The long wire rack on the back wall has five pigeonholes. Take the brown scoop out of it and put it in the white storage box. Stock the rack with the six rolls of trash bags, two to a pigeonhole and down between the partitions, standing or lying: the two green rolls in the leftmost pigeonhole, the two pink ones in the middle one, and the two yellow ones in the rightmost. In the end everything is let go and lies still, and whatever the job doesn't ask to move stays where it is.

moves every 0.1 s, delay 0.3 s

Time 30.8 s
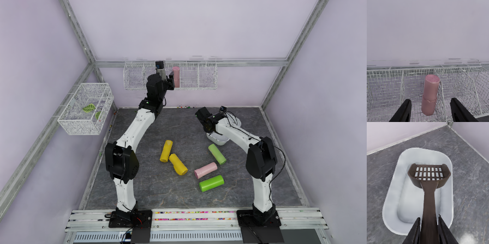C551 R553685394550566556580488441019 L477616429520495598598492480051

R500486520515507503490 L500503502
R500484520515506503490 L501502501
R499482519515505503490
R498480519515504502490
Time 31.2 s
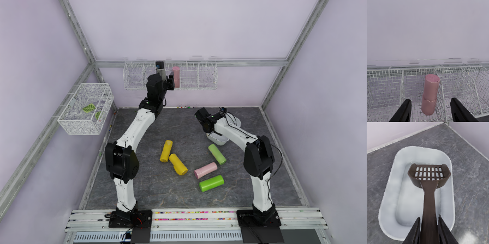C551 R553687395552566554578488439019 L477617429520495598598492480051

R497479519515504502490
R497479518514504502490
R497479518514504502490
R497482516513503502490
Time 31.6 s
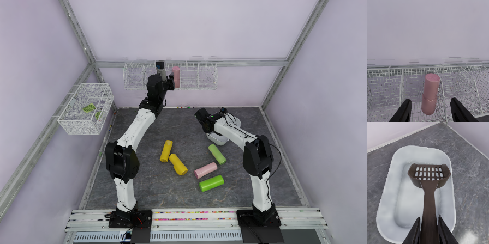C551 R554688395553566553577489437019 L477617429520496598598492480051

R498487512510502502490
R497493509507501502490
R497496506505500502490
R498497504503500502490
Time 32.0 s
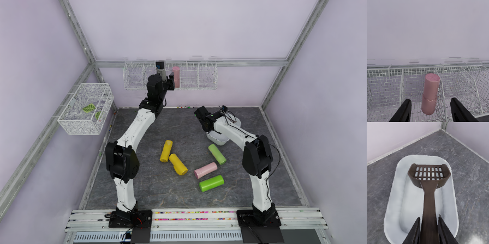C551 R554685398555562556575493435019 L477617429520496598598492480051

R499499501
hold
hold
R501501498 L499498499
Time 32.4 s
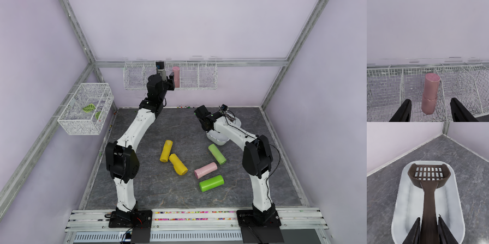C551 R553683400554559560575498434019 L477617429520496598598492480051

R501501498
R501501498
R501501498
hold
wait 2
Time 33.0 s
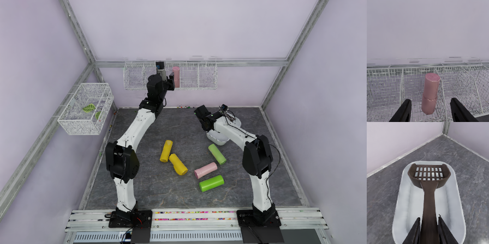C551 R553683400554559560575499434019 L477617429520496598598492480051

hold
R501513502
R504528504
R503526504
R502528507
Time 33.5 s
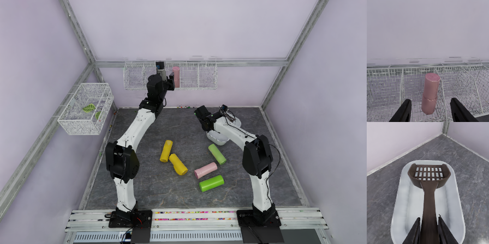C551 R553684400554559559575498434019 L477617429520496598598492480051

R500531511502499502490
R499533510
R499538509498498503490
R498543509496498504490
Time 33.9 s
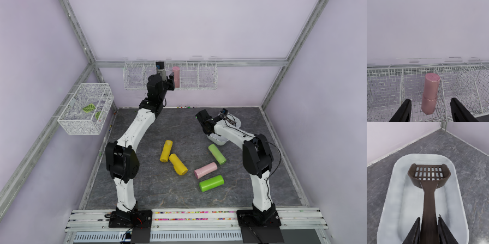C551 R556692400555560558574497433019 L477617429520496598598492480051

R495543505490497508490
R493541501485497511490
R490535497482498515490
R488532494479498517490
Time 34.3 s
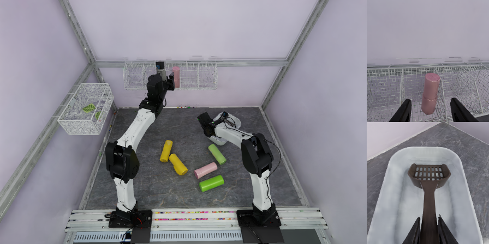C551 R557700401553562558574499433019 L477617429520496598598492480051

R488534492481498514490
R487537488483498510490
R486539486485497508523
R486539487486497507523
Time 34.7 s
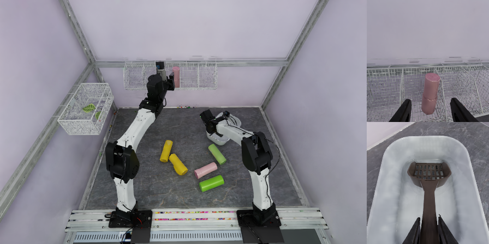C551 R558702403547570553574502432019 L477617429520496598598492480051

R487535489487497506520
R493524492492499503500
R495514496495499501500
R497504499
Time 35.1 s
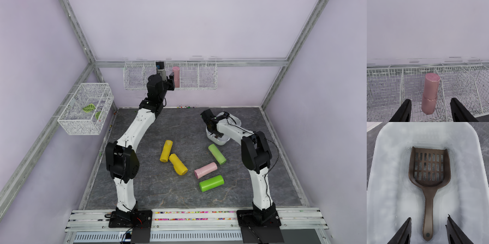C551 R556707402541578547575501433040 L477617429520496598598492480051

R499499502
R500487503 L507509490495503502526
R500478503 L514519481490505504526
R500473503 L518525476488507506514
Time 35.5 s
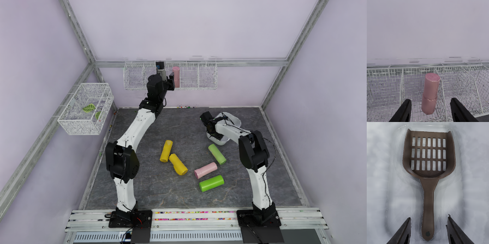C551 R555712399539582542575498434041 L477617429520496598598492480051

R504464500 L522527472486508507500
R509456498 L523531472485509508500
R511451497501499500500 L522534473485509509500
R522453493501497502500 L522537473484510509500
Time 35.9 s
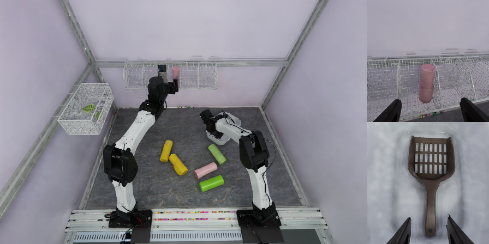C551 R554707400539582542575498434041 L481622423523505597597494477076

R535457490502495503500 L522538472484510509500
R543462489502494503500 L521537472484510509500
R545469490503492503500 L521536470484510510500
R540475493504490503500 L521536470484510510500
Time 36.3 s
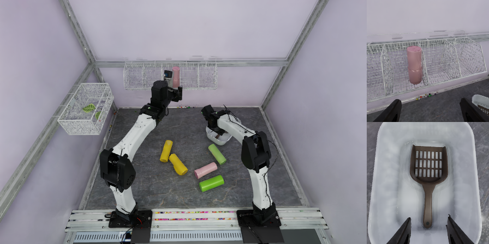C551 R557700399538583541576498435041 L486629416530518594595498470076

R537478494505489503500 L520536470484510510500
R537476495507488502500 L520538469484510510500
R537474497509487502500 L520538469484510510500
R537473497510487501500 L519537469484510511500
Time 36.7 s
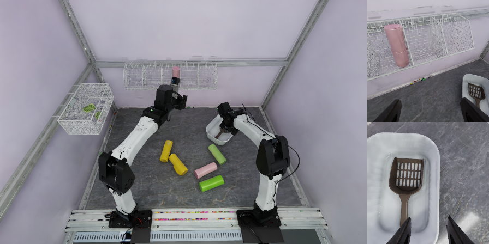C551 R572693394534585541578499437041 L493637407536533587592501462076

R536473498512486499500 L519536468485510511500
R536473499512486498500 L519535468485510511500
R535474499512486497500 L519534469486509510500
R537472500513486495500 L519534469486509511500
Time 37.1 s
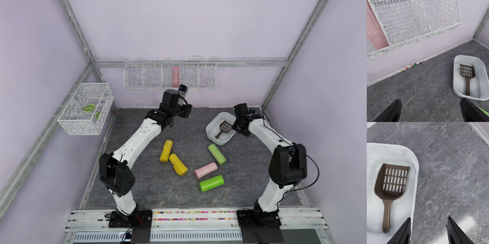C551 R586690391529584546582503443041 L499647399539548578588504453076

R537473499514486493500 L518535470485509511500
R537472498514485492500 L518535472485509511500
R534472500515486491500 L519537472485510512500
R531472501515486491500 L521541471484510513500
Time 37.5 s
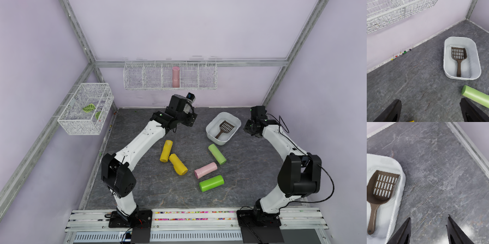C551 R600686387526581553587505450041 L505655389541561568583506445076

R525474502514487491500 L519542472485509513500
R518475504512489491500 L519542472485509513500
R514476504511491492500 L518541471485510513500
R510478504510492493500 L517537474486509513500
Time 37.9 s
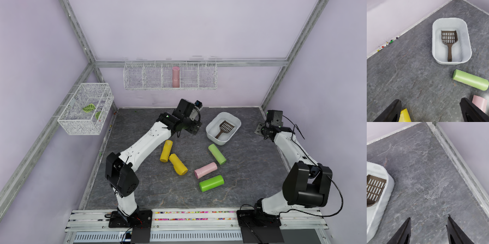C551 R613683384525575561591504459041 L512664379540573555576508435076

R507481503509494494500 L518538471485509514500
R503482503508495495500 L518540469485509514500
R501483504508496496500 L515539470485509514500
R500483503508497497500 L514541469485509515500
